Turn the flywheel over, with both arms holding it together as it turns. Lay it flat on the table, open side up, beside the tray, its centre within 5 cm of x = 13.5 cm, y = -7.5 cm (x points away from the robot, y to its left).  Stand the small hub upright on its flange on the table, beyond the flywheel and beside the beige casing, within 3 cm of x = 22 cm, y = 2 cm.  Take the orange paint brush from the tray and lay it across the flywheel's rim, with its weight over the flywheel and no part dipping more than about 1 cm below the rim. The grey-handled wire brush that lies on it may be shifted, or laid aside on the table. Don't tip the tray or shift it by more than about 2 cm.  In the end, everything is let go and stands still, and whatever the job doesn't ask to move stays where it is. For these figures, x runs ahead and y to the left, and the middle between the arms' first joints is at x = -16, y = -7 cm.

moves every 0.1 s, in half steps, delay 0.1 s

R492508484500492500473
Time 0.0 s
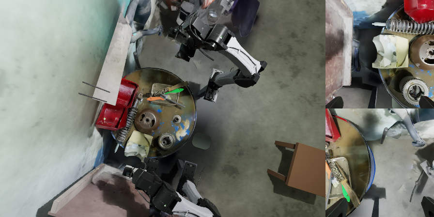C587 R520713335454587517532498595092 L471719192456589512532503595092

R484518467499482502473
R465538428499462502486
R450548398500446507500
R438550374500434514500
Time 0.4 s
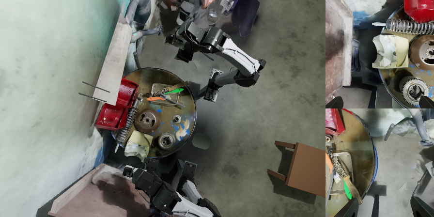C587 R517719329456589511522499598066 L471719192456589512532503595092

R433548371499432519500
R426546370496432522500
R424546369495432524500
R421550370494432523500
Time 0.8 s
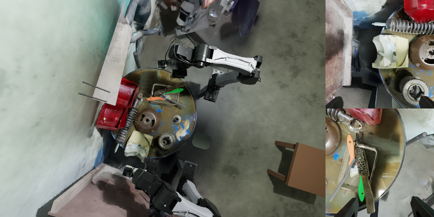C587 R509731308454589493486500599066 L471719192456589512532503595092

R418556367492434521500
R415564368492436519500
R417568365489436519500
R419568366488438521500
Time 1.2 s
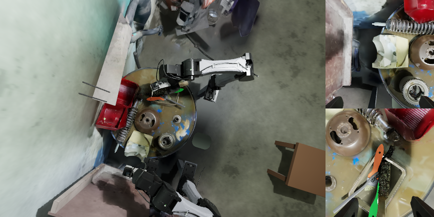C587 R500743289456587476455501589066 L471719192456589512532503595092

R421570367485440521500
R425574368485440521500
R427576369484440523500
R436570380484446523500
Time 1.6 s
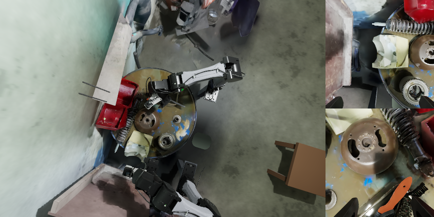C587 R489758270462584461431502572066 L471719192456589512532503595092

R442562392481450523500
R453538417482460522500
R462518433483468520500
R472494453486478517500
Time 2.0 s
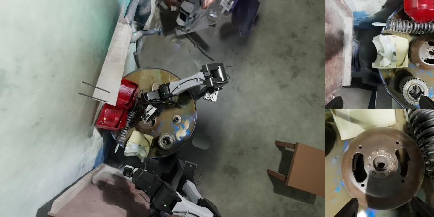C587 R483773258468581450418502557066 L471719192456589512532503595092

R478480465487484515500
R484476471489488512500
R487478476491490509500
R491480479493490507500
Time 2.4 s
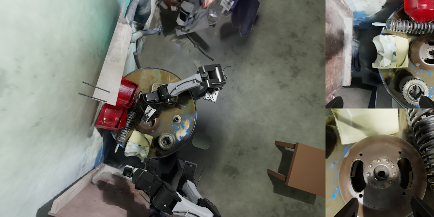C587 R481774256467578447415499553066 L471719192456589512532503595092

R491482479491492506500
R494486481492492504500
R498496489496496502500
R500500493
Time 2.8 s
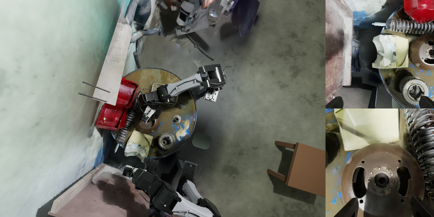C587 R480771254466575444414498550066 L471719192456589512532503595092

hold
hold
hold
hold
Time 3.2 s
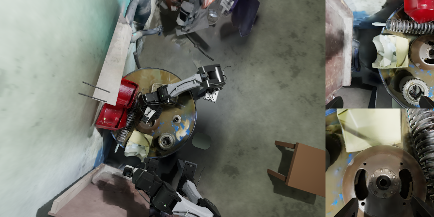C587 R480771253466575443413499549066 L471719192456589512532503595092

R494514491
R490528480
R485538472501504498500
R481540472
R478530479500508500500
